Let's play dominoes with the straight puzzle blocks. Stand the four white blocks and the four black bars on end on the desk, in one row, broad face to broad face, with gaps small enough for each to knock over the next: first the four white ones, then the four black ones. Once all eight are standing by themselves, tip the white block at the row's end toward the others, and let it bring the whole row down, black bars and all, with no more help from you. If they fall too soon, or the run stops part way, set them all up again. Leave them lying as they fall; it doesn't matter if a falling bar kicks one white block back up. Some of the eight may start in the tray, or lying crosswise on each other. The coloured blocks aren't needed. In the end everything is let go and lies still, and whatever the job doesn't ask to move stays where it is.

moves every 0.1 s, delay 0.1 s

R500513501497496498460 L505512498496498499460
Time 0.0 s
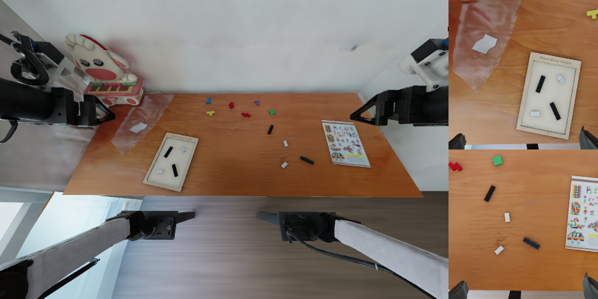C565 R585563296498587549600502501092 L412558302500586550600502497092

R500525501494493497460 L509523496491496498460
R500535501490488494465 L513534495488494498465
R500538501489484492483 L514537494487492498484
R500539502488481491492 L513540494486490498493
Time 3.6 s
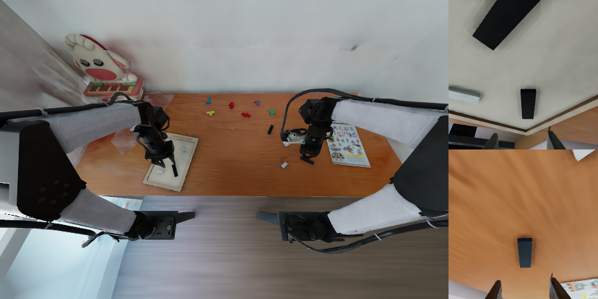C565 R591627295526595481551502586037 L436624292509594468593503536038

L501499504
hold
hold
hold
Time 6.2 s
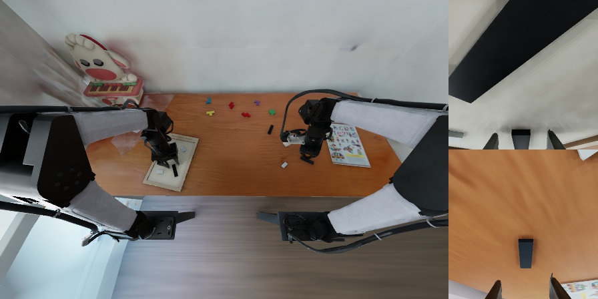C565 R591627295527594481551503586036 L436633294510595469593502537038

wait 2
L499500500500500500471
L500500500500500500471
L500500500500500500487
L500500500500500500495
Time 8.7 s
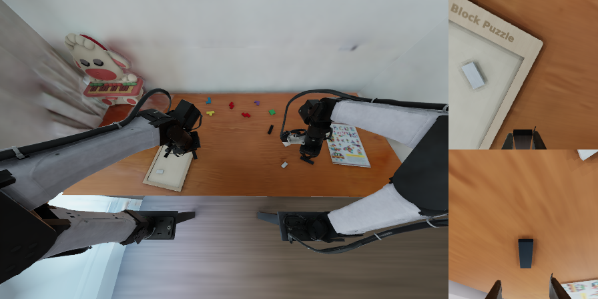C565 R591627295527594481551503586036 L461618308500595530597492524014

L520489517525501509490
L520488517525501509490
L520489517525501509490
L520493516524501510490
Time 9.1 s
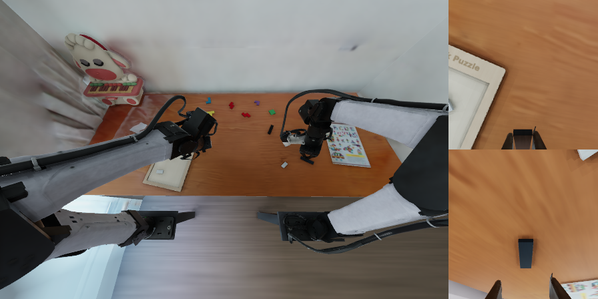C565 R591627295527594481551503586036 L471616313498584554598490518014

L519498515523500512490
L519503513522500513490
L520504512523501513490
L518505509522501513490
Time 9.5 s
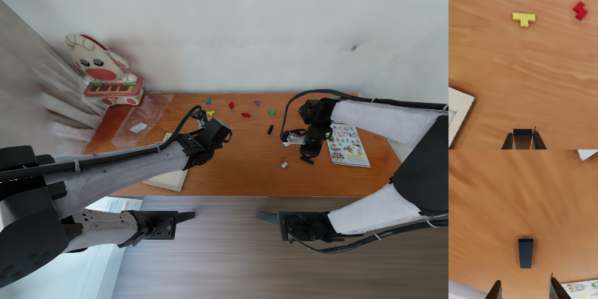C565 R591627295527594481551503586036 L481615319497566575598489514014

L514506505519501514490
L510507503515501514490
L504505500510500513490
L503505499508500512490
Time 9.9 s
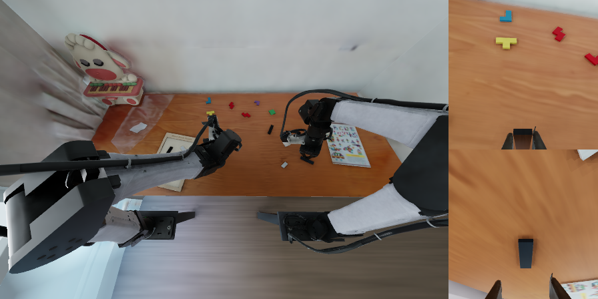C565 R591627295527594481551503586036 L488617322496550587599491510014

L505504499508501509490
L507505499508502509490
L507507498507502510490
L506507497506501509490
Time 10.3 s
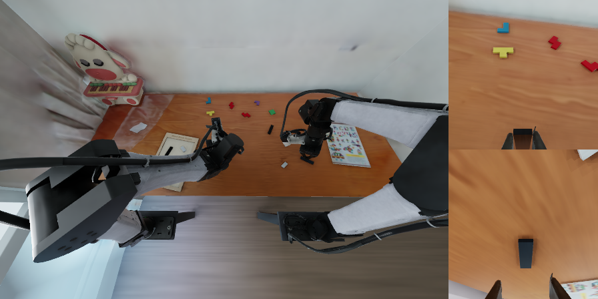C565 R591627295527594481551503586036 L490618323495541591599493509014

L506507497506501509490
L506507497507501509490
L505507496505501509490
L502507495502501509490
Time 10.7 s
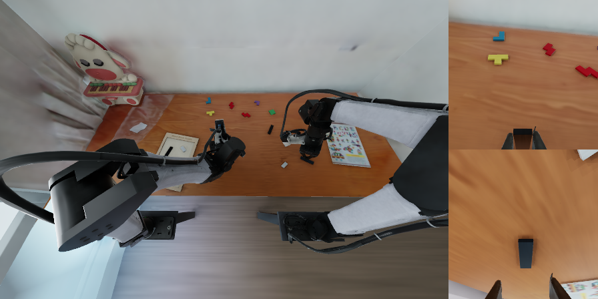C565 R591627295527594481551503586036 L492619323495534594600494508014

L501504495501500507490
L502502496501500505490
L502503496501500505490
L503503496501501505490
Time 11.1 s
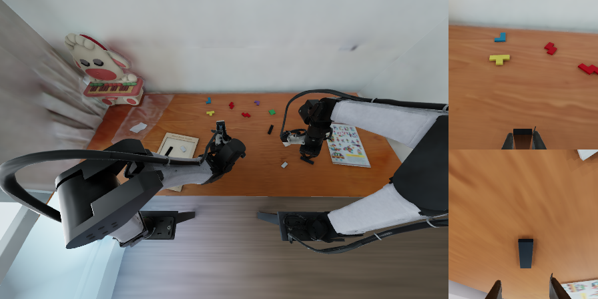C565 R591627295527594481551503586036 L492620323493533594600498508014

L502502497501501504490
L501501498
hold
hold
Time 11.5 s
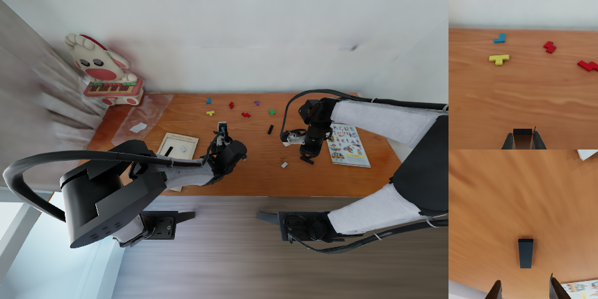C565 R591627295527594481551503586036 L493620322493532594600501507014

hold
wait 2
R499507501 L500505502
R499513501 L500508503
R498515500 L499509503
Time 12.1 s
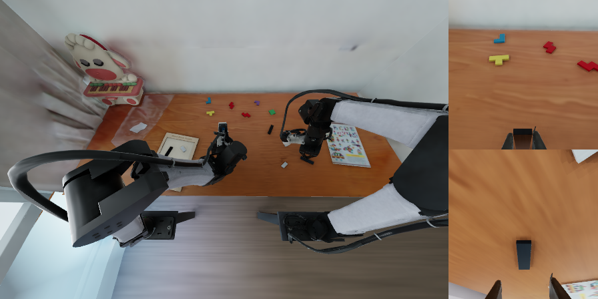C565 R591628296527595483551501586036 L493621322493532595600501507014

R498515497 L498508503
R498515497497500499500 L498506503
R498514498 L498506503
R498512498 L498505503
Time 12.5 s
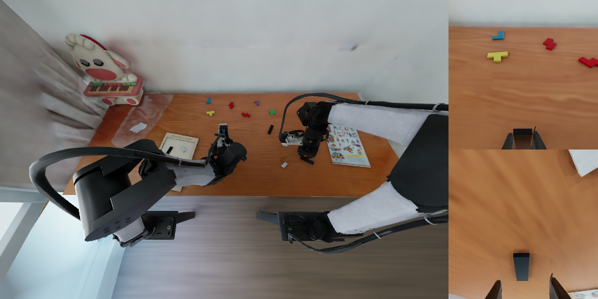C565 R591631296527595483551501586036 L493623322493531595600502507014

R498512497 L499504502
R498512497 L499504502
R498511497 L499503502
R498510497 L499503502
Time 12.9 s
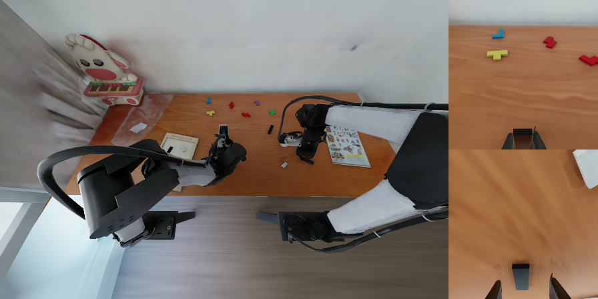C565 R591634296527595483551501586036 L493624323493531595600502507014

R498508497 L499503502
R498507497 L499503502
R498505497 L499503502
R498505498 L499503502
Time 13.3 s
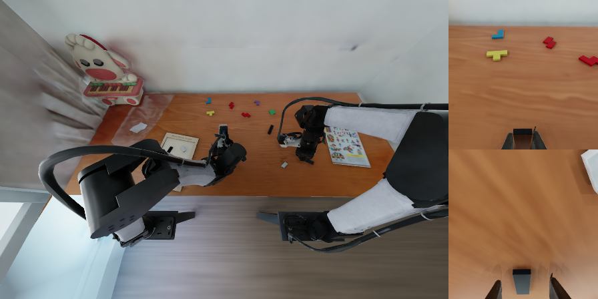C565 R591635296527595483551501586036 L493624323493531595600502507014

R498505498 L499503501
R498505498 L499502501
R499504498 L499503501
R500502499 L499502501
L499502501
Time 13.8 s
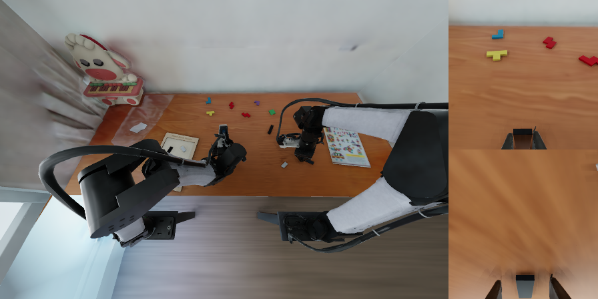C565 R591636296527594481551503586036 L493624323493531595600502507014

L499502501
L499502501
L499502501
L500502500
R500500500500500500471 L499502500499500500538
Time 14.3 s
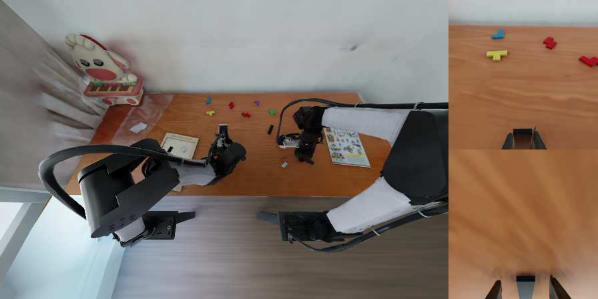C565 R591636296527594481551503586036 L493624323493531595600501507014

R500500500500500500471 L499502500499500500538
R500500500500500500488 L499500500500499500524
R500500500500500500495 L501495500
R500500500500500500495 L501494500
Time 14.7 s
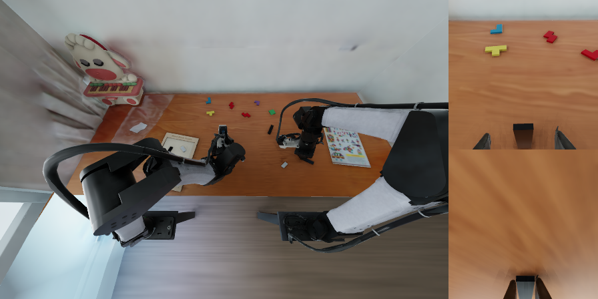C565 R591636296527594481551502586014 L493626323494534594600503505051

R500500500500500500495 L501494500
R500494500 L502489496
R500488500 L502484493
R496478503502500501490 L502474488502499498500
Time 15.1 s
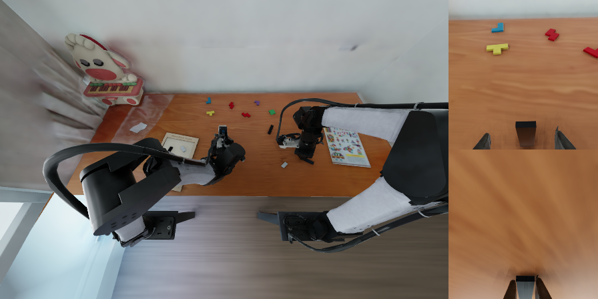C565 R591636295527594481551503586014 L492627323493535593600505506051

R492468506504501501490 L504463484503499496500
R479464514510503504490 L502457482501500494500
R468463520516505506490 L496459481499500495500
R459468520520509510490 L486467485494501495500
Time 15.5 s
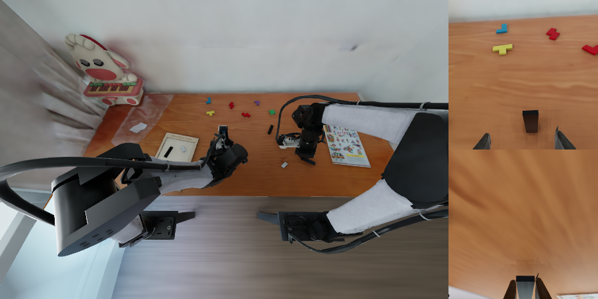C565 R588630294528594479551504586014 L491620318492538592599508506051

R454473517522512513490 L482475487489503496500
R452476516523514515490 L479484491484505495486
R451480512522514516490 L477489495482505495486
R452484506520515516490 L476494497480505495493
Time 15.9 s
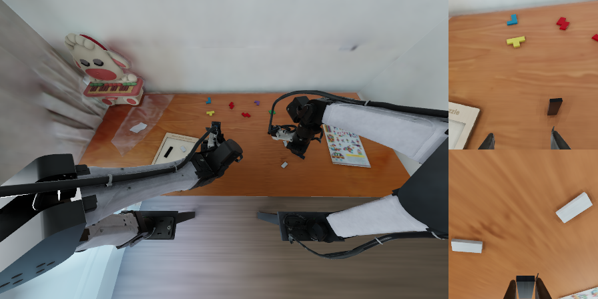C565 R574626300519598498557490581014 L482614314491551586599513503041

R452486505519515517490 L479496497480507496500
R453485505519515517490 L481495500480508496500
R453485505519515517490 L484491502480509496500
R454485504519515517490 L487488504481510495500
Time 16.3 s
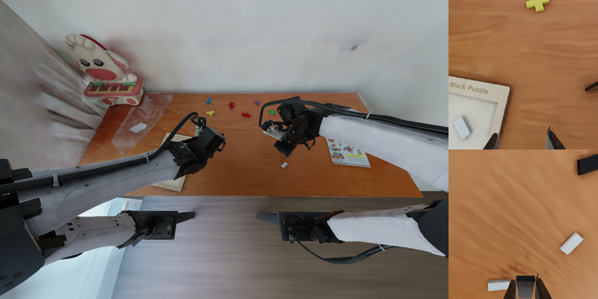C565 R558625303506598519568482571014 L469617312489571569599516499037

R455485504519515517490 L489485506482510494500
R457485504518515516490 L488486506483510495500
R458485505518516516490 L487487507483511495500
R461486507518516515490 L486490508483511496500
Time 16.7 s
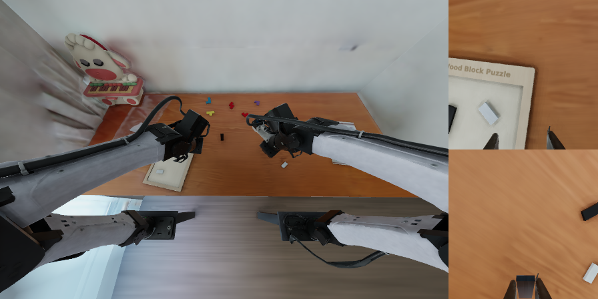C565 R540625306494592539577480560014 L459616312490587549598516491037

R463486507519517514490 L485493508482511497500
R465485508519517514490 L485497508481511497500
R466487508519517513490 L484498508482511497500
R467490509519517513490 L483498509482511497500
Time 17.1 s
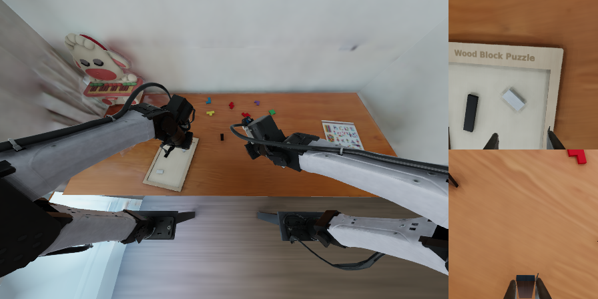C565 R523623309485579559587481546014 L449616313490596526598515483037

R468496508518517511490 L482498509483511498500
R470499508517518511490 L481499511483511498500
R472499509517518511490 L480500511484510498500
R485497508512514507490 L489499511490508497500
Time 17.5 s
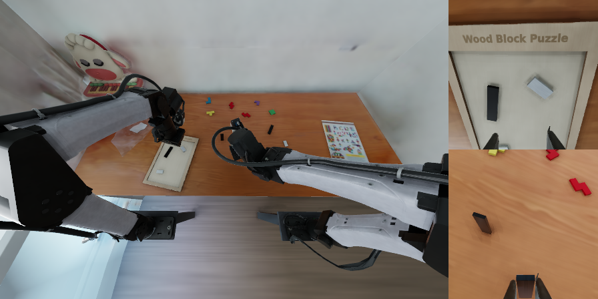C565 R507623312483564575594486532014 L440618314488599502596512474037

R487496508512513507490 L491499511492508497500
R484492511514512508490 L491498509492507497500
R481494509513511508490 L489500510492506497500
R486493508510509506490 L492501509494505497500
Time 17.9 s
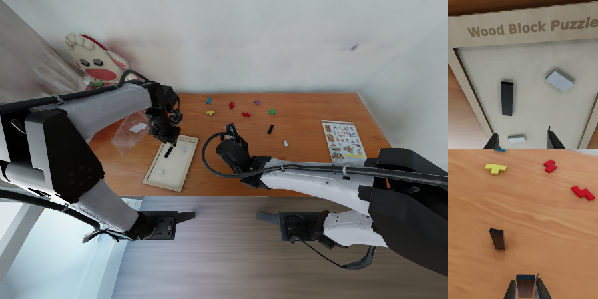C565 R501626314487553584597489521014 L434619315487598488594508468037

R487488510511508507490 L495502509495505498500
R486485511511508508490 L496503509495504498500
R487488509510507507490 L496504509495504498500
R489489508508506506490 L495504508496503498500
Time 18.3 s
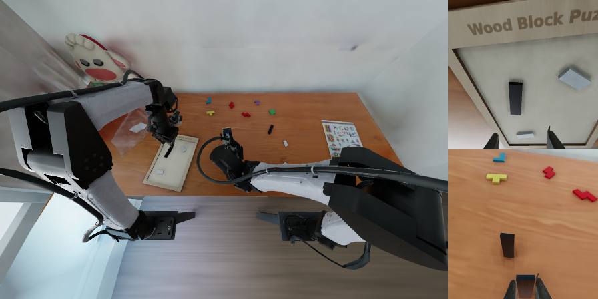C565 R496628315490545589599492515014 L431621316486597479593505464037

R490488508507505505490 L496502508497503498500
R490488508508505506490 L499502508497503498500
R488488508508505506490 L501504508497503499500
R490490507507505505490 L502505507497502499500
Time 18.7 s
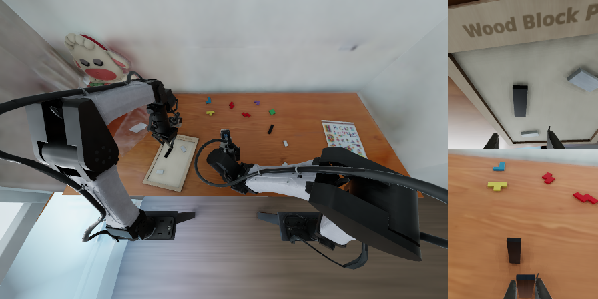C565 R494628316492540591599495511014 L430623316486595473593503462037

R492489506505504504490 L501502507
R494487506504503504490 L502499508
R494486506504502504490 L502497508
R494487506503502504490 L501497508
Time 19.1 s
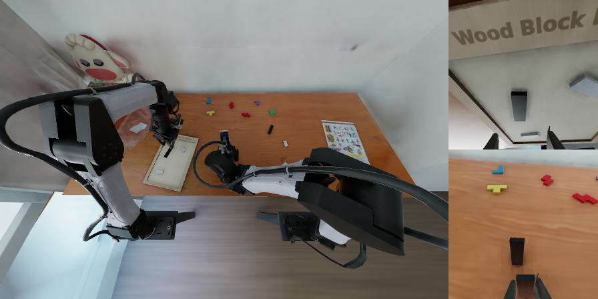C565 R493629316493537593600496509014 L430625316485594469592502462037

R494488506503502503490 L501498507
R496491504502501502490 L501498507
R498495502 L501498505
R499498501 L501499503
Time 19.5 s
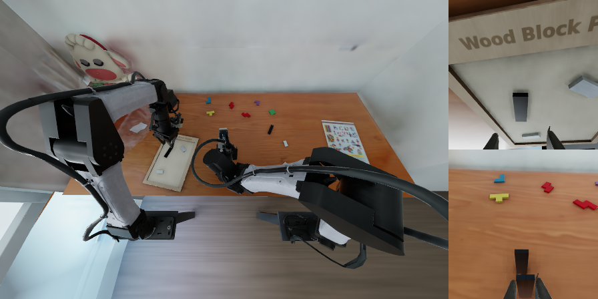C565 R492626318494534594600498507014 L430624318486595471592502461037

R499498501
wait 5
R499504501 L499507500
R499507502 L499512500
R499509503 L499515499
